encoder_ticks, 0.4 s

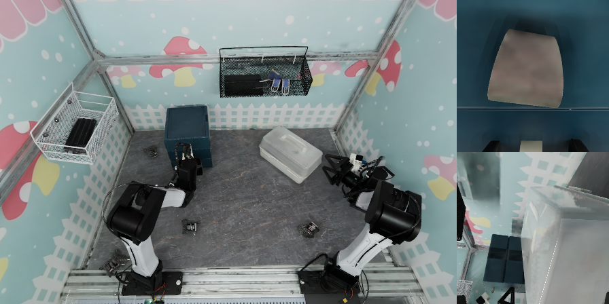R joints -31 106 41 53 -66 68, 413 -373 143, 81 58 -9, 4 -21 -98, 90. L joints -21 104 43 42 -25 -7, 467 208 112, 95 10 -29, 10 -99 0, 45. Camera -119 45 883, 63 0 -78, -1 -100 0
1697,3249,2511,2656,1294,2825,90,1808,3232,2541,2531,1768,1965,45

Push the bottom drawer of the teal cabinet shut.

1697,3249,2511,2656,1294,2825,90,1772,3143,2461,2511,1736,1952,44
